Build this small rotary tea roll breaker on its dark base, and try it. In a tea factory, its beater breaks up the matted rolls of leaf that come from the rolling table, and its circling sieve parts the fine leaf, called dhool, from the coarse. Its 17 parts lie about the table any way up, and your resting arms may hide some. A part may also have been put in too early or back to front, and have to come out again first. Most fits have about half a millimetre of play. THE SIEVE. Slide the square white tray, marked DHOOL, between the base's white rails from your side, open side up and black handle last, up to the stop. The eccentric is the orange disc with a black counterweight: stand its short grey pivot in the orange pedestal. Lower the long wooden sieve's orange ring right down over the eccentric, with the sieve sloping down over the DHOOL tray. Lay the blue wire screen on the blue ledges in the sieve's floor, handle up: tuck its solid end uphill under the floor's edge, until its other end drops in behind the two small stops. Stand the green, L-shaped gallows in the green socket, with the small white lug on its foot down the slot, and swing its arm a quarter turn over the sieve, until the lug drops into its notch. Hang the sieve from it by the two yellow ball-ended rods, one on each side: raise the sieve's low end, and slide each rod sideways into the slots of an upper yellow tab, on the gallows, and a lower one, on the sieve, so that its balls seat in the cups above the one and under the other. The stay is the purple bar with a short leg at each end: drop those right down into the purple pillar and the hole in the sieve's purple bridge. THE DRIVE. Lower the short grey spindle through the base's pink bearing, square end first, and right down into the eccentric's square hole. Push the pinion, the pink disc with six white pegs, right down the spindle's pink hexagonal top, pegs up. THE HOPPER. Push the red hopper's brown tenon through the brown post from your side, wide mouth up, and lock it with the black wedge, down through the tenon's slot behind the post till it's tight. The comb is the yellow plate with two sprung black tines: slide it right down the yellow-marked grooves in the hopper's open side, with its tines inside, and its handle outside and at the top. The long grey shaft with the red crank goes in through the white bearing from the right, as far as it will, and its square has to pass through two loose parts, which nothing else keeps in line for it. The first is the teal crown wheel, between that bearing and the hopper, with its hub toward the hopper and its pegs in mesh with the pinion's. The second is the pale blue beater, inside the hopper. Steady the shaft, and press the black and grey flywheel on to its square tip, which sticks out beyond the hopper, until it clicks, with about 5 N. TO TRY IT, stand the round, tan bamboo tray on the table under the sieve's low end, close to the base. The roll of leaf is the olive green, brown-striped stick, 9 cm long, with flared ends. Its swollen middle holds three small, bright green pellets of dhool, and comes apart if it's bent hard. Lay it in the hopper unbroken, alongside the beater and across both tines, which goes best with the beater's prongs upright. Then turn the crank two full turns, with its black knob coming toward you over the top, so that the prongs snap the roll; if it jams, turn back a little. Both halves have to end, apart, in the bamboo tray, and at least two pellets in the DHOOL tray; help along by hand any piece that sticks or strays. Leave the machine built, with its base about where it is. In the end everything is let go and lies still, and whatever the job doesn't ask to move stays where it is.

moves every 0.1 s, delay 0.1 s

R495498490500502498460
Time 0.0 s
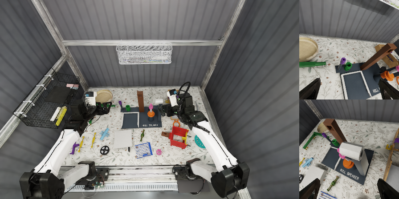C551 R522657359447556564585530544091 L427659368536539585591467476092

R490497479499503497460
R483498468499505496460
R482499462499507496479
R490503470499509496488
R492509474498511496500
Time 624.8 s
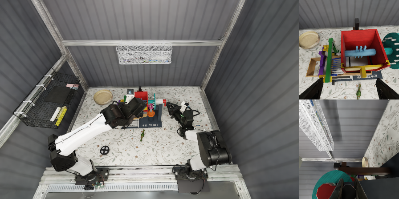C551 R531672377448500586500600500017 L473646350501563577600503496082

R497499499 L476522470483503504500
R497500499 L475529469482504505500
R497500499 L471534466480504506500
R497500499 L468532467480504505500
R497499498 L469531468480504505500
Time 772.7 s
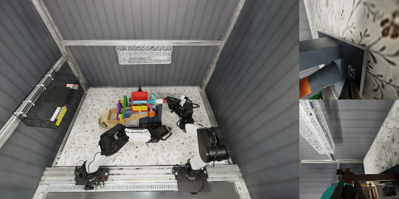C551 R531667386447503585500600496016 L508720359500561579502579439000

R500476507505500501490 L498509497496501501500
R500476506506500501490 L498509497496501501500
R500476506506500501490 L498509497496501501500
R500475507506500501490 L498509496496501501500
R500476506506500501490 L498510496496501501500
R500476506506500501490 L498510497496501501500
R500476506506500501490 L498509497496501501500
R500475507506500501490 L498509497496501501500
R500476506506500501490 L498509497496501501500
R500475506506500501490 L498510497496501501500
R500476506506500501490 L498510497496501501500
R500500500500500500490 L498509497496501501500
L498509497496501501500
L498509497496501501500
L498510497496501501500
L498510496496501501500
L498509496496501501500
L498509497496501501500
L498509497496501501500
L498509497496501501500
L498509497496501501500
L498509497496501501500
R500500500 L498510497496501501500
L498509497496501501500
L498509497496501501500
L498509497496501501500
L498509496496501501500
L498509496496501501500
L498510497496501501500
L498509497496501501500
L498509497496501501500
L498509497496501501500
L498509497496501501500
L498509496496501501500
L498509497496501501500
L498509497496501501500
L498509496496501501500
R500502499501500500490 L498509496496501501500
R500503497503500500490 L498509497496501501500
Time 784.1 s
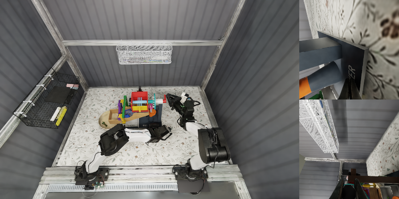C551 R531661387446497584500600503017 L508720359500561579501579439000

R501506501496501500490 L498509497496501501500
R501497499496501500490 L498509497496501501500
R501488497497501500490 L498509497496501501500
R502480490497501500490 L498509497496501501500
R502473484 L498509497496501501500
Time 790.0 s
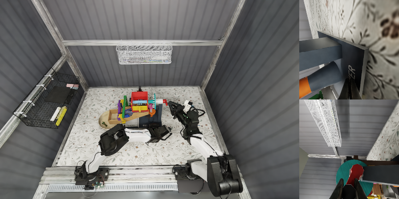C551 R532659368447496585500600504016 L508720359500561579501579439000

R499527501496499500490 L498510497496501501500
R499531502495499500490 L498509497496501501500
R499531502492499499490 L498509497496501501500
R498533504490499499490 L498509497496501501500
R498536505488499499490 L498509497496501501500
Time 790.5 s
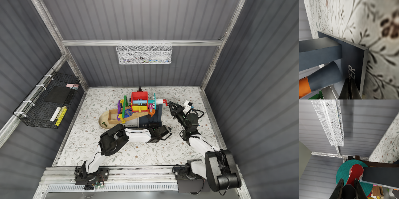C551 R532658368447490584499599511016 L508720359500561579501579439000

R498539507488499499490 L498509497496501501500
R498542508487499499490 L498509497496501501500
R498545509486499499490 L498509497496501501500
R498547508483499499490 L498509497496501501500
R498549507481499499490 L498509497496501501500
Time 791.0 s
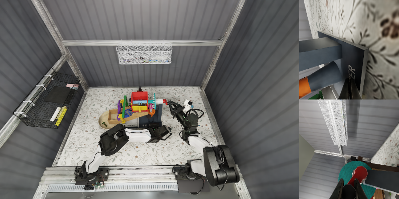C551 R532657368447484583499598518016 L508720359500561579501579439000

R499551507479500499490 L498509497496501501500
R499551507479500498490 L498509497496501501500
R499551507479499498490 L498509496496501501500
R498551507479499498490 L498510496496501501500
R498551506479499498490 L498509497496501501500
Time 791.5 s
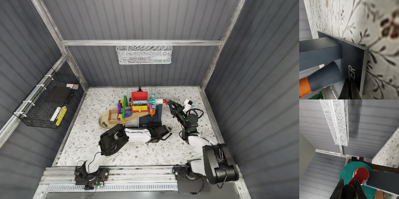C551 R532656369447483583499598520016 L508720359500561579501579439000

R499550506478500498490 L498509497496501501500
R499550506478500498490 L498509497496501501500
R499550506478500498490 L498509497496501501500
R498550506478500498490 L498510496496501501500
R498551506478500498490 L498510496496501501500
R499551506477500498490 L498509497496501501500
R500551506477500498490 L498510497496501501500
R500500500500500500490 L498509497496501501500
R500500500 L498509496496501501500
R500503501 L498509497496501501500
R500503501 L498509497496501501500
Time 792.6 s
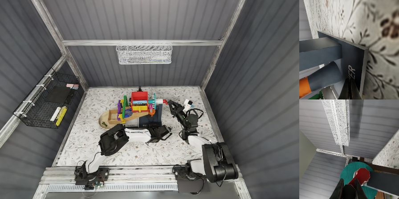C551 R532656369447481582499598522016 L508720359500561579501579439000

R500504500 L498509497496501501500
R500504500 L498509496496501501500
R500504501 L498509497496501501500
R500504501 L498509497496501501500
R500504501 L498509497496501501500
R500503500 L498509497496501501500
R500501500499500500490 L498509497496501501500
R500500500 L498509496496501501500
L498509497496501501500
L498509497496501501500
L498509497496501501500
L498509497496501501500
L498509497496501501500
L498509497496501501500
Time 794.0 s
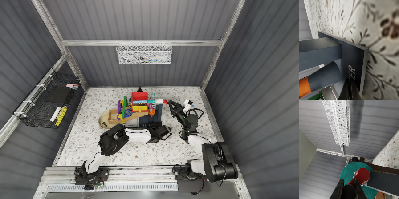C551 R532656369447481582499598521016 L508720359500561579501579439000

L498509497496501501500
L498510496496501501500
L498509497496501501500
L498510497496501501500
L498510496496501501500
L498509497496501501500
L498509497496501501500
L498509497496501501500
R500499501499500500490 L498510497496501501500
R500498501497500500490 L498509497496501501500
R499498502495500500490 L498509497496501501500
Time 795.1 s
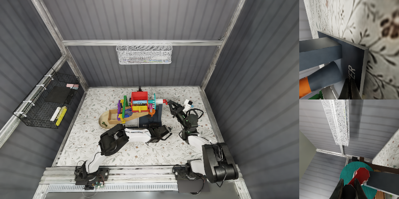C551 R532656368447482583499598520016 L508720359500561579501579439000

R499498502493500499490 L498509497496501501500
R499497502493500499490 L498509497496501501500
R499497502492500499490 L498509497496501501500
R499497502493500499490 L498510496496501501500
R499497503493500499490 L498509497496501501500
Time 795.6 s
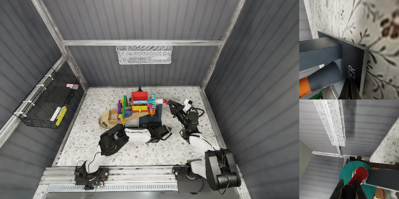C551 R532656369446491584499600510016 L508720359500561579501579439000

R499497503493500499490 L498509497496501501500
R499496503492500499490 L498509497496501501500
R499493508494500499490 L498509497496501501500
R499489513496500499490 L498509496496501501500
R499491511 L498509497496501501500
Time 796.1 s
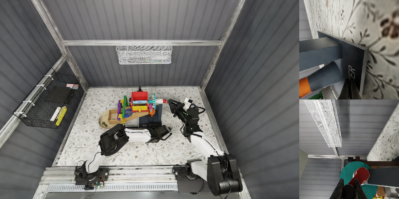C551 R531655371446500584500600500016 L508720359500561579501579439000

R499493508 L498510497496501501500
R499496505 L498509497496501501500
R499496504 L498509497496501501500
R499496504 L498509497496501501500
R499496504 L498509497496501501500
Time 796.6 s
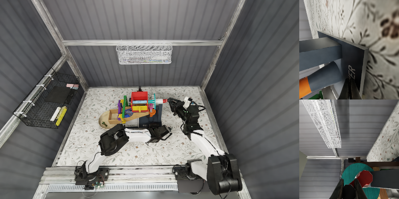C551 R531654372446501584500600499016 L508720359500561579501579439000

R500496504 L498509496496501501500
R500497503 L498509497496501501500
R500498502 L498509497496501501500
L498510497496501501500
L498509496496501501500
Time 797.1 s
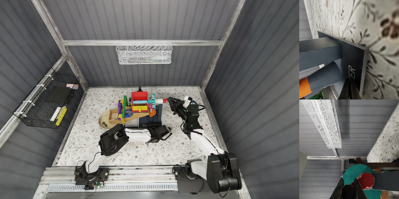C551 R531653373446500584500600499016 L508720359500561579501579439000

L498509497496501501500
L498509497496501501500
R500504494 L498509497496501501500
R501508488 L498509497496501501500
R501518484 L498510496496501501500
R501526480 L498510496496501501500
R500524484 L498509497496501501500
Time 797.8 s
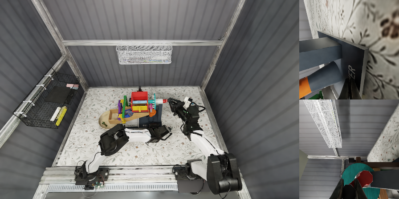C551 R532655371446499584499600501016 L508720359500561579501579439000

R500526490 L498509497496501501500
R499528494 L498510497496501501500
R499532495496500500490 L498509497496501501500
R499532496495500499490 L498509497496501501500
R499536497492500499490 L498509497496501501500
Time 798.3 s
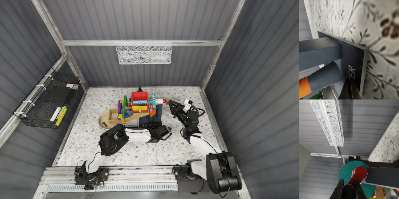C551 R532656369447492584499600509016 L508720359500561579501579439000

R499539499490500499490 L498510496496501501500
R499541500489500499490 L498510496496501501500
R499544501487500499490 L498509497496501501500
R499547502486500499490 L498509497496501501500
R499550503484500499490 L498509497496501501500
